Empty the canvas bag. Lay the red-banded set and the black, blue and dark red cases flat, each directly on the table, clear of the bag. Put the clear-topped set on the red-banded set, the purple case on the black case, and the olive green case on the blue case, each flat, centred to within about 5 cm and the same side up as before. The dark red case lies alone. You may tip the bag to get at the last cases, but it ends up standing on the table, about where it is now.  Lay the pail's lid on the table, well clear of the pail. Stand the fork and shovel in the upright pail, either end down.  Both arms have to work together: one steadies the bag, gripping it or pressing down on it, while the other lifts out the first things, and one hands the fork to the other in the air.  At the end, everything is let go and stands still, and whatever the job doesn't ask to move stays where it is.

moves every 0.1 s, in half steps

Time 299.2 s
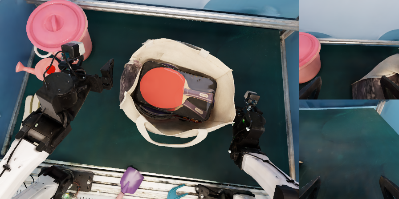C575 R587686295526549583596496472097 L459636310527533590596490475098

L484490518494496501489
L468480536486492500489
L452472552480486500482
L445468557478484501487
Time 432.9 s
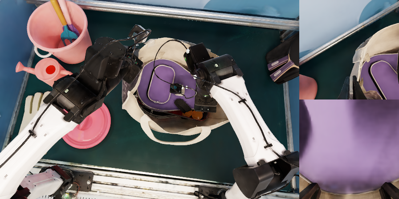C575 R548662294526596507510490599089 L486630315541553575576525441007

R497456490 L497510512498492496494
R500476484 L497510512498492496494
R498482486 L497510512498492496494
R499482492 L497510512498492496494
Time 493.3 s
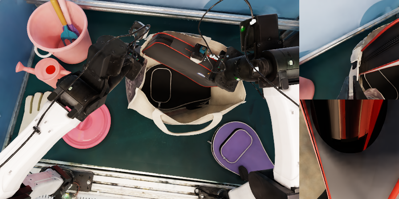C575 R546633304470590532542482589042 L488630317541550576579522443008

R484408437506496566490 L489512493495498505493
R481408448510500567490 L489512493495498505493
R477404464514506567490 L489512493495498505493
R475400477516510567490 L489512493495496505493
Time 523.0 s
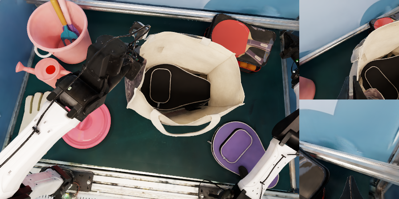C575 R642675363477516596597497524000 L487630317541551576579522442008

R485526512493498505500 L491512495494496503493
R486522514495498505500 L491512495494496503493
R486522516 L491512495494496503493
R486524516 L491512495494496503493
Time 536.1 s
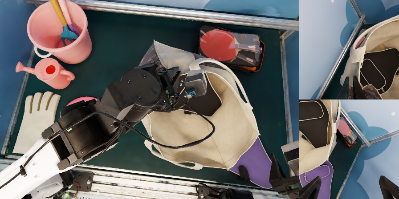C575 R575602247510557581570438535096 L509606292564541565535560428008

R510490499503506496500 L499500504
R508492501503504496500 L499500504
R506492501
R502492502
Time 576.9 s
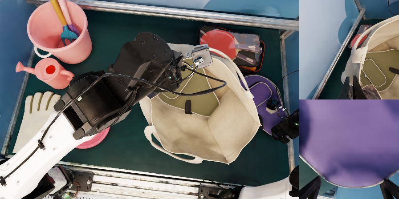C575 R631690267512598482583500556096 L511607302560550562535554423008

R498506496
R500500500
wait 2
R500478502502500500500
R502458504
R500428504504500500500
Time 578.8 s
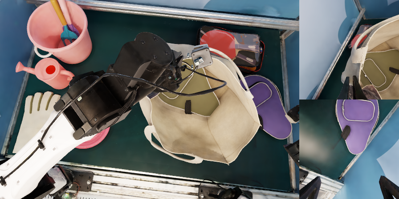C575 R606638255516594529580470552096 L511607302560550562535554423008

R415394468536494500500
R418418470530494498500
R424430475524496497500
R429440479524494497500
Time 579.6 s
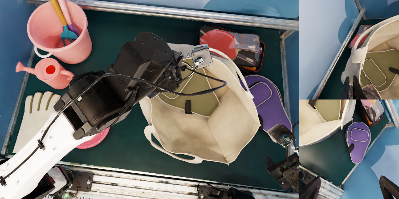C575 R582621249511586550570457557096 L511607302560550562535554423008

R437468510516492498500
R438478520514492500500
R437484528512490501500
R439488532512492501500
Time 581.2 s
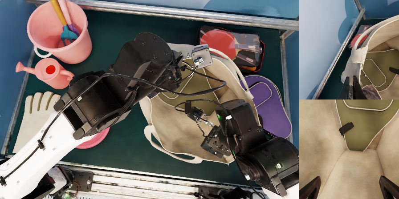C575 R549645266503592539551465579096 L511607302560550562535554423007

R504552566510518499500
R506552566510518499500
R508552566510518499500
R510554565510516497500
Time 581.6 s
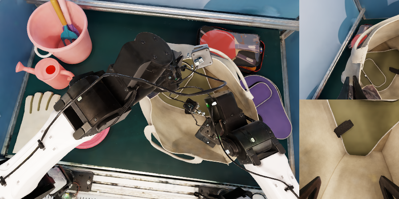C575 R550657273509594534555467577096 L511607302560550562535554423007

R512550561510514497500
R510530551512512499500
R512522545512510499500
R513518539510510499500
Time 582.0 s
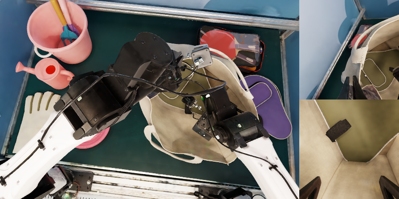C575 R551665278512594532557467575096 L511607302560550562535554423007

R514522535508510499500
R514520531506508499500
R511508527508506499500
R511502525508506499500
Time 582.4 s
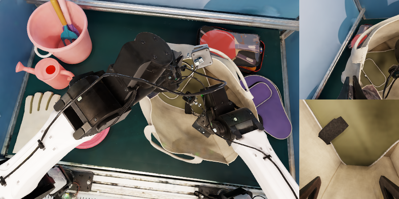C575 R552670280513594530558468575096 L511607302560550562535554423007

R511502523508506499500
R513506521506506497500
R515508520504506498500
R515508520504506498500
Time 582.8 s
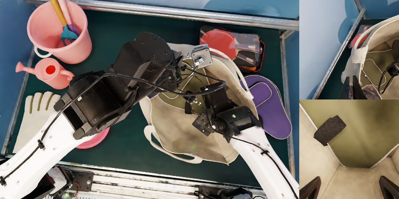C575 R553672281514595528559469574096 L511607302560550562535554423007

R515506520504506498500
R510500519506504499500
R506494517508502499500
R506490515510502499500
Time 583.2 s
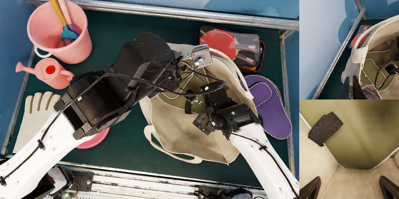C575 R554674282515595527560469574096 L511607302560550562535554423007

R504490514508502499500
R506490513508502499500
R506490513508502499500
R506490513508502499500
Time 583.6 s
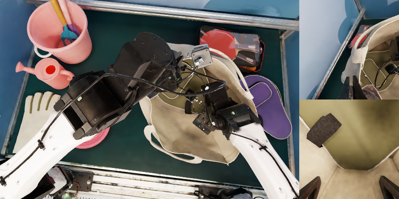C575 R554674282515595528560469573096 L511607302560550562535554423007

R503490510506502499500
R503492506
R500494504
R500494502
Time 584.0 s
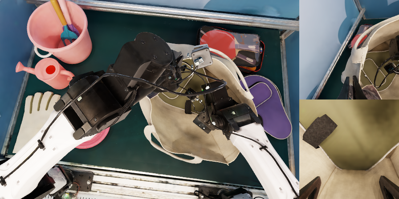C575 R555673283516594529561467572096 L511607302560550562535554423007

R500494502
R500494502
R500494500
R498494500
R498494500
R498496500
R498496500
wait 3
R507512509502500502500
R514526516502502504500
R517534520
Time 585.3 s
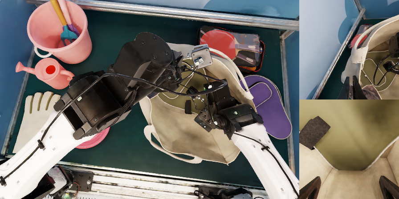C575 R556673285516593532562465570096 L511607302560550562535554423007

R514542514500502504500
R505546511
R501548510
R499550508494498501500
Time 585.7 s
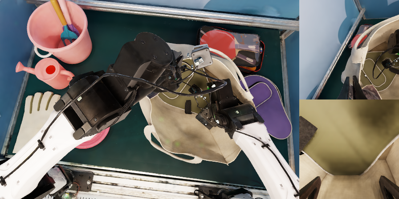C575 R558675287515593534563464569096 L511607302560550562535553423007

R499552506492498501500
R499550506492498501500
R499548504492498501500
R500544502492498501500
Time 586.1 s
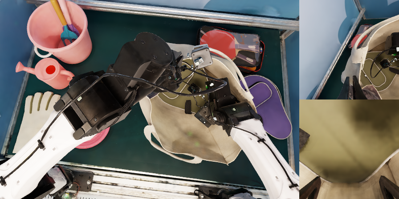C575 R557678289515593534563464568096 L511607302560550562535553423007

R498544502492498501500
R498544502492498499500
R498544500492498499500
R498540498492498501500
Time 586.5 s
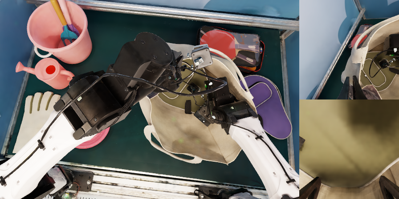C575 R557680290515593534563464569096 L511607302560550562535553423007

R498538496492498501500
R498536496492498501500
R498536496492498501500
R500536496492498501500
R500536496492498501500
R499534494492500501500
R499532494492500501500
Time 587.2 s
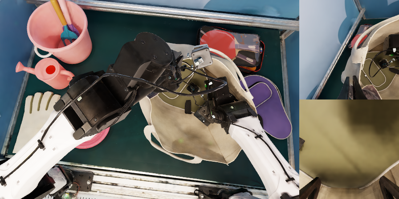C575 R557680291515593534563464569096 L511607302560550562535553423007

R499532494494500501500
R499532494494500501500
R499532494494500501500
R499532494494500501500
R499532494494500501500
R499532494492500501500
R499532494492500501500
R499530494494500501500
R499530494494500501500
R501514492494500499500
R501498490494500499500
R500496484494500499500
R499494478494500501500
R501494474494500501500
R500492470494500501500
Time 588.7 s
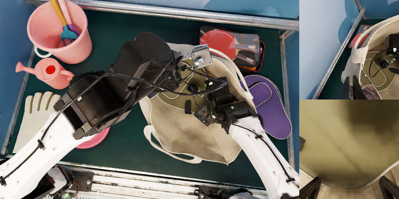C575 R557680290515593534563465569096 L511607302560550562535553423007

R501494472494500499500
R501496474494500499500
R501496478494502499500
R501496478
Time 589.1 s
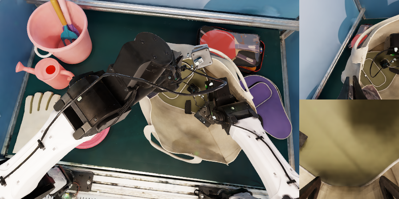C575 R557680289515593533563465570096 L511607302560550562535553423007

R501496478
R500496480
R500496484
R499496490
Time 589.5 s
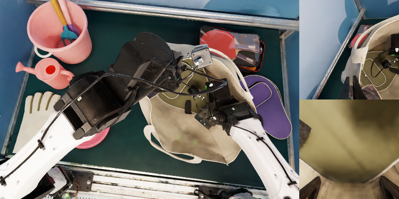C575 R558680287516594531563467570096 L511607302560550562535553423007

R498494496
R498496500
hold
hold
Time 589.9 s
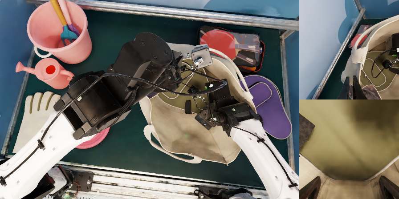C575 R558680287516594530563467570096 L511607302560550562535553423007

hold
R499504504
R499510506
R499514508
R499518510
R500518516
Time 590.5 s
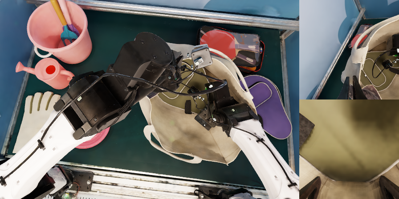C575 R558680287515594531563467570096 L511607302560550562535553423008

R500522518
R500524520
R500530520
R500526516
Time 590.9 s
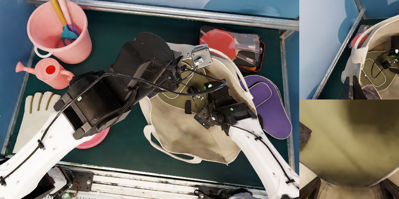C575 R557682288515594531563467570096 L511607302560550562535553423008

R500520516
R502516514
R502514514
R501514512
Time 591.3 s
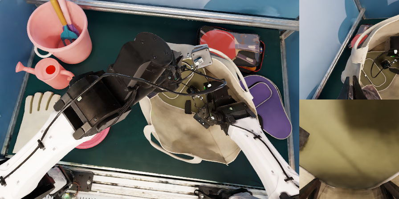C575 R557683288515594531563467570096 L511607302560550562535553423008

R501514512
R501512510
R501506510
R501502510
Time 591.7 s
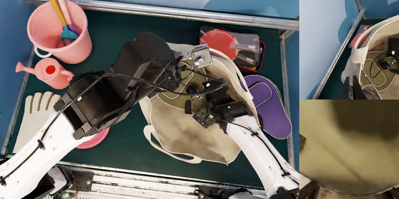C575 R557684289515594530563468571096 L511607302560550562535553423008

R501498508
R501498506
R501498506
R503498506
R501498506
R503498506
R500498504
R500498504
R500498504
R500498504
R500498504
R500498504
R500498504502500502460
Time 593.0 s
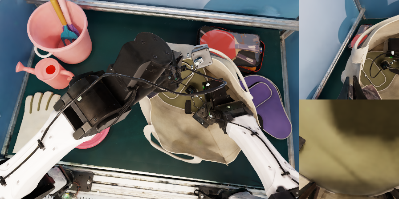C575 R557685289515594530563468571095 L511607302560550562535553423007

R500498504502500502460
R502498504502500500460
R502498504502500500460
R502498504502500500460
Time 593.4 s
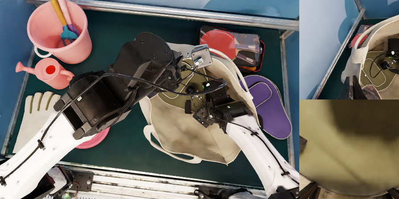C575 R557685289514594530563468571093 L511607302560550562535553423007

R501474494
R500450482
R499434474
R498420466
R496436464
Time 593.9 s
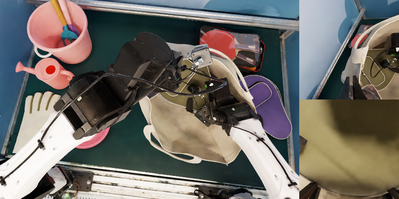C575 R557678289515592535563463569093 L511607302560550562535553423007

R493462461490498501490
R494482465488498501490
R494486466488498501490
R494484468490498501490
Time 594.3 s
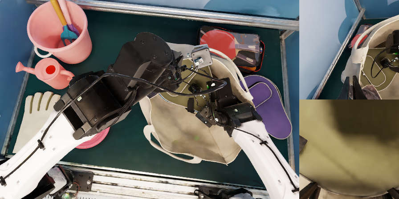C575 R558676289515592535563464568093 L511607302560550562535554423007

R492484469490498501490
R495486472490498501490
R495492474492498501490
R498498480492498501490
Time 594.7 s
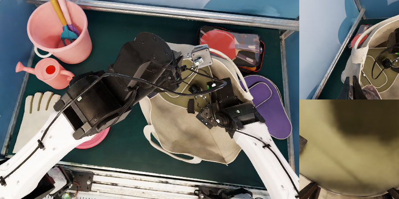C575 R557674287515593534563465569093 L511607302560550562535553423007

R500504484492500501490
R499506490
R500504496
R498504500
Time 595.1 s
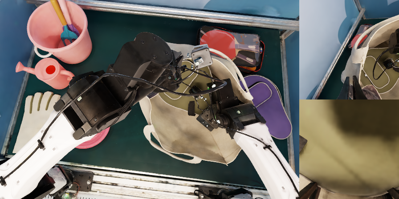C575 R558674285515594531563467570093 L511607302560550562535553423007

R498502502
R499502504
R499502504
R499502504
R500504502
R500504502
R500504502
R500504502
R499474488503500496490
R499442472507502493490
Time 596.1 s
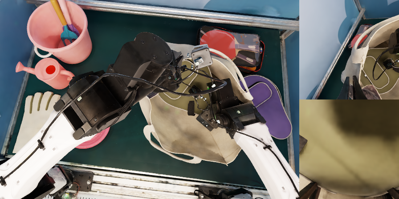C575 R557673284515594531563467570093 L511607302560550562535553423007

R505402457510504487490
R518368447513508478490
R532366446510514465490
R541386441502516453490
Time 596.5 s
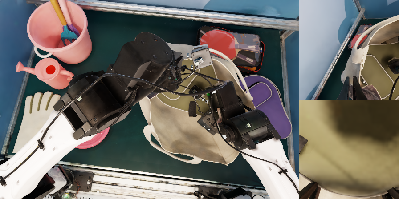C575 R554654280522589539561456566093 L511607302560550562534553423007

R545418442497518442490
R546432448498516438490
R545450458502514433490
R546460464506510431490
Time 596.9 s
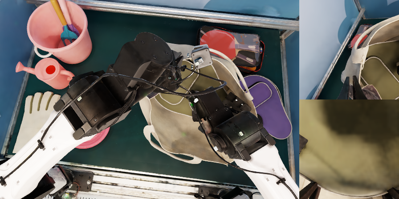C575 R555645274544581539550442564093 L511607302560550562534553423007

R545462474514506432490
R540456483520500435490
R537450489524494437490
R535448492527488438490
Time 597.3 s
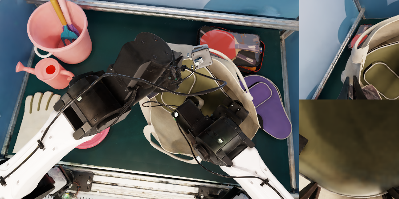C575 R556641272561564547532426559093 L511607302560550562534553423007

R533442492527482438490
R531434490525478441490
R529416486523474443490
R526404485519470443490
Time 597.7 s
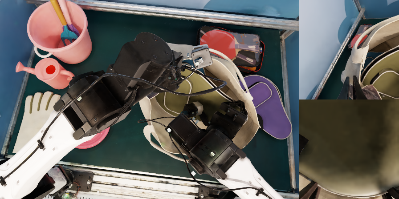C575 R558636271567544560508416554093 L511607302560550562534553423007

R526392479510468450490
R525384475503466455490
R529382470497468462490
R530382468496470466490
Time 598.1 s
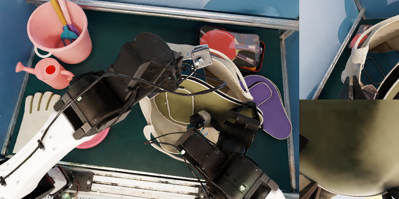C575 R560622266560535572487416552093 L511607302560550562534553423007

R540382467497476474490
R548384466495480478490
R559396473495490491490
R566412478494500499490
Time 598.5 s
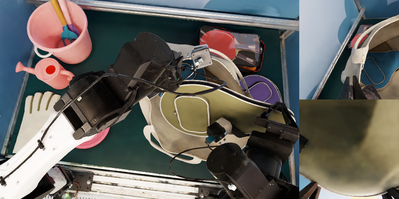C575 R567603262554533577481415549093 L511607302560550562534553423007

R572438483493510509490
R567456488492512515490
R566468492495514523490
R562472496500516530490
